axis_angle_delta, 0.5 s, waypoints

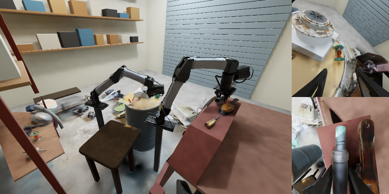R 182 -655 200, 23 -13 -96, -52 -86 -1, 35. L 273 -155 103, 86 14 -49, 37 -82 43, 71. Camera -638 -481 592, 79 36 -49, 42 -91 0

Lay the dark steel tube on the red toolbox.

right position: 0.0 0.1 0.0; rotation: -0.75 0.23 -0.63 0.4; gripper: 0.0
left position: 3.4 0.4 -1.6; rotation: 0.65 -0.14 0.75 5.1; gripper: 7.1
